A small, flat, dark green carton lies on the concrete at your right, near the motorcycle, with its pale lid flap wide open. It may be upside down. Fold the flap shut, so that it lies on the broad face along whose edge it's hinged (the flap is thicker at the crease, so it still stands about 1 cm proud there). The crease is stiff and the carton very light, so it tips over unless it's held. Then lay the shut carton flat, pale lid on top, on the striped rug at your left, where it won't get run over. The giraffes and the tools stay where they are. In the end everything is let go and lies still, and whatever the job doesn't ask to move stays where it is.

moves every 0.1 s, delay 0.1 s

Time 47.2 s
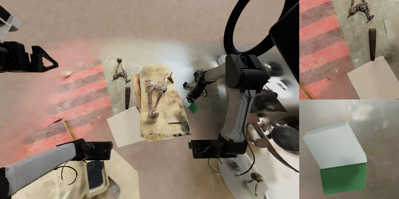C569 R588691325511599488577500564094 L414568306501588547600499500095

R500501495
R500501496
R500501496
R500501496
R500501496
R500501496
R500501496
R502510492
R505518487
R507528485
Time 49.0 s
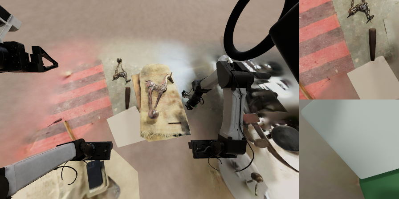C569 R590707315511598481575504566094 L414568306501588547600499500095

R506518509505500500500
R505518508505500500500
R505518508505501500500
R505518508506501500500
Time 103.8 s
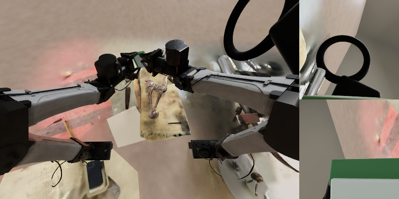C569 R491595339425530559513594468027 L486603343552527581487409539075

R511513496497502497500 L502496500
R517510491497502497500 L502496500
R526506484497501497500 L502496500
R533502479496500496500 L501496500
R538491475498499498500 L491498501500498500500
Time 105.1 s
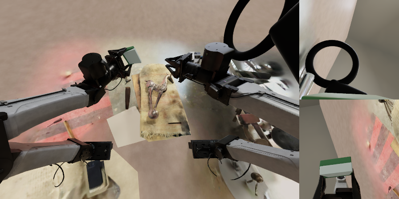C569 R520590328430535562516592465027 L473596343547521585481408534075

R511489474500493502500 L456531493483491509500
R506490476500494502500 L457534490482491509500
R503490478501494502500 L455537489480491509500
R505491478500495503500 L448537488479489509500
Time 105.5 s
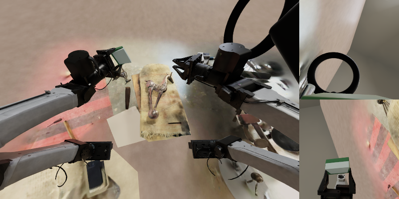C569 R527588325430536562515592465027 L461597343539529587480410539075

R503491481501496503500 L454534489481490508500
R499491483501495503500 L456534487481491507500
R494493485501494502500 L456533487481491506500
R493494486501494502500 L450532487480489506500
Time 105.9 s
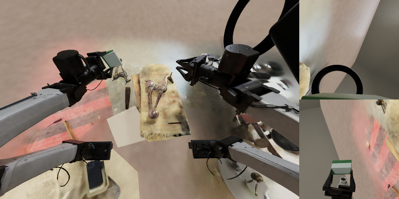C569 R530587323431536563515592464027 L448602341531540586478415548075

R493493487501494503500 L457527488483490505500
R493492488502494503500 L459526488483491504500
R493491488502494503500 L458525488483491503500
R493491488502495503500 L451525488482489503500
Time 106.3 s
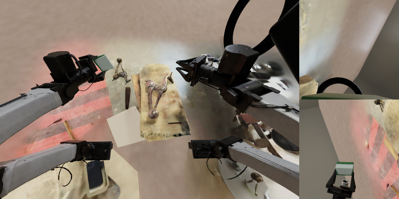C569 R530588323431536562515592463027 L436607339522550584474420554075

R493492488502495503500 L460523488484491503500
R493492488502495503500 L462528486483491502500
R493492488502495503500 L461533485481491501500
R493492488502495503500 L454537485480489500500
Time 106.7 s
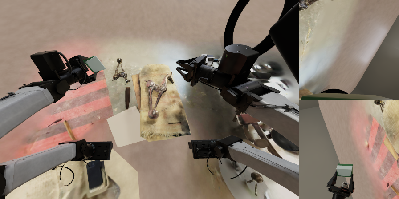C569 R530588323431536562515592463027 L424609338514556582468424557075

R493492488502495503500 L462534486481491500500
R493491490502495503500 L465536484481492499500
R495493493502496502500 L464537484481492498500
R496496496501497502500 L458540484480490497500
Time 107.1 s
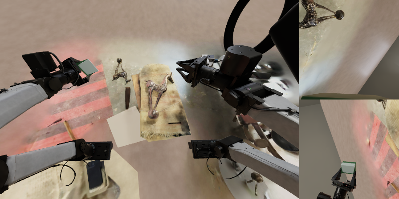C569 R529586321429535561515592465027 L413614337508563577461430560075

R497498498 L465536483481492498500
R497498498 L468537482481493496500
R498497499 L468538482481493495500
R498497499 L463542481480491494500
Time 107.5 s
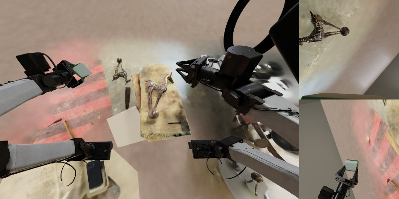C569 R529586320428534560515592465027 L401620336504569572454437563075

R498497499 L470539480482493495500
R498497499 L473540479482494494500
R498497500 L473541480482494493500
R498497500 L467545480481493492500
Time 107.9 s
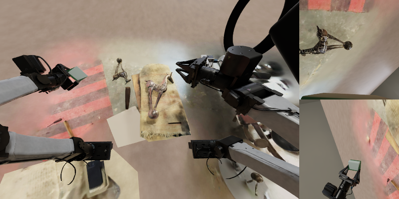C569 R529587320428535560515592464027 L391628335502575567446445563075

R498496500 L475541479482494493500
R498496500 L478542477483495492500
R498497500 L479544477483495491500
R498496500 L475548478482494489500
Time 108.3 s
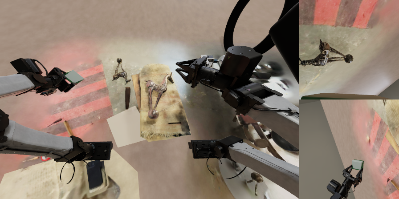C569 R529586320428534560515592465027 L381636334501579561439452563075

R498496500 L480544476482495490500
R499496500 L483544475483496489500
R498496500 L486546475483496488500
R498497500 L483552476482496487500
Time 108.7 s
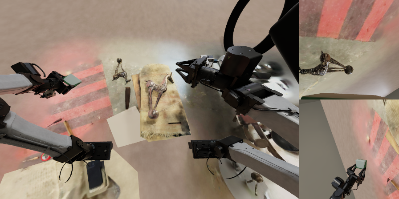C569 R529586320428534560515592465027 L372645334503582557433460562075

R498497500 L488547474482496488500
R499497500 L492548473483497487500
R499497500 L494549473483497487500
R499497500 L491555473483497485500
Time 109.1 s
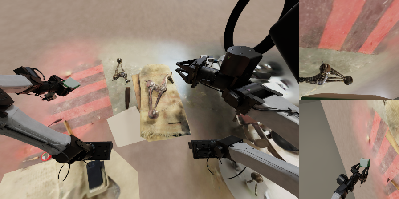C569 R529587320427534560515592465027 L365655334507585552428468562075

R499496500 L496550471483498486500
R498496500 L500550469483498485500
R499497500 L503551470483499485500
R499497500 L502556472483499483500
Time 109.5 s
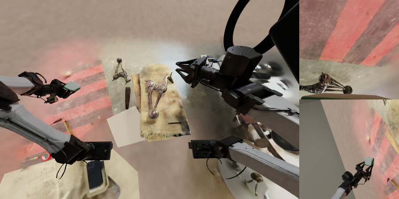C569 R529586320427534560515592465027 L359666333511587548424476561075

R499497500 L506551470483499484500
R499497500 L510552467483499483500
R499497500 L513552467482499483500
R499497500 L512557470483500482500
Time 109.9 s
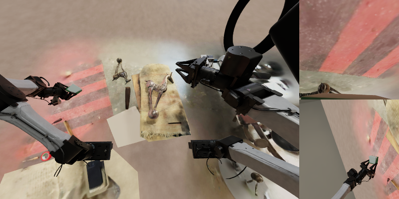C569 R529586320427534560515592465027 L355677333516588545423483561075

R499497500 L514550468483500483500
R499497500 L518551465484500484500
R499498500 L520548464485500486500
L519548467486500487500
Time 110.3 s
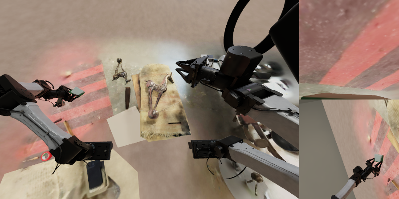C569 R529586320427533560514593466027 L353690334522588542422491561075

L519543467486500488500
L519538468487499488500
L518533468487499489500
L518531469488499490500
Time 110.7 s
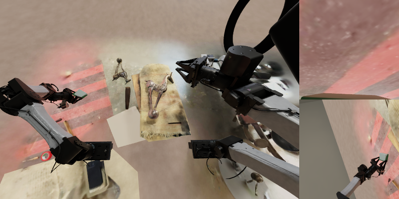C569 R529586320427533560514593466027 L353699333524588540422493562075

L518529468488499490500
L518527468488499490500
L517526469488499490500
L517525470488499491500
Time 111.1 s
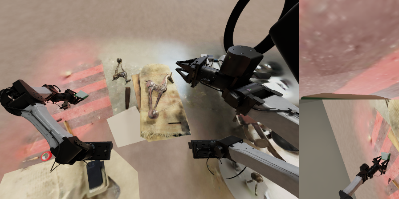C569 R528586320427533560514593466027 L353703333525588540422494562075

L518526469488499490500
L518526468488499490500
L518525468488499490500
L519521468488499490500
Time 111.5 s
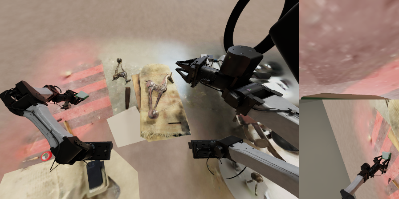C569 R528586320427533560514593466027 L353706333525588540422494562075

L519518469488499490500
L518517469488499491500
L518517469488500491500
L518517469488500491500
